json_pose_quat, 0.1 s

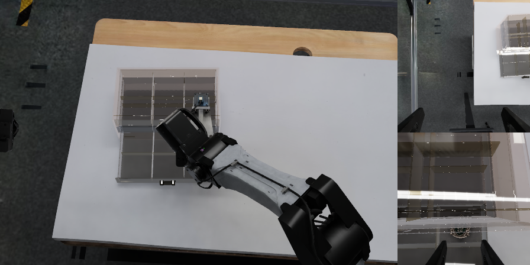R 368 -11 56, 55 1 -84, 4 -100 1, 42. L 277 350 297, 45 -2 -89, -2 -100 1, 95. Camera -57 -26 1050, 41 2 -91, 5 -100 0
{"right": {"position": [0.368, -0.011, 0.056], "rotation": [0.001, -0.958, -0.018, -0.285], "gripper": 0.042}, "left": {"position": [0.277, 0.350, 0.297], "rotation": [0.007, 0.973, -0.007, 0.230], "gripper": 0.095}}

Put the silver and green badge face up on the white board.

{"right": {"position": [0.376, -0.006, 0.049], "rotation": [0.002, -0.958, -0.024, -0.286], "gripper": 0.041}}
